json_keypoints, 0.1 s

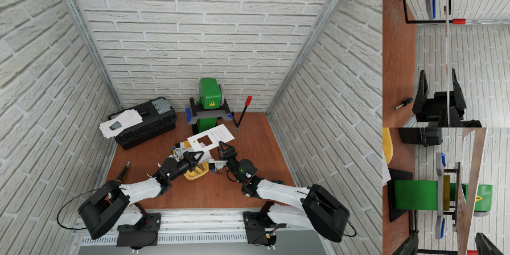R 306 -95 212, 91 42 -5, 4 3 100, 61. L 257 7 231, 57 -82 0, 0 0 100, 2. Camera -105 83 900, 62 -3 -79, -2 -100 3
{"right": {"points": [197.4, -145.6, 218.0, 304.4, -96.3, 171.6, 307.5, -93.5, 252.5]}, "left": {"points": [188.7, 105.3, 230.8, 257.4, 7.0, 242.4, 257.5, 6.9, 220.3]}}

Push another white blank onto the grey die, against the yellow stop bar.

{"right": {"points": [202.2, -142.6, 232.6, 310.6, -91.2, 191.3, 310.3, -90.6, 273.7]}, "left": {"points": [188.8, 105.4, 230.8, 257.4, 7.0, 241.4, 257.5, 6.9, 221.4]}}
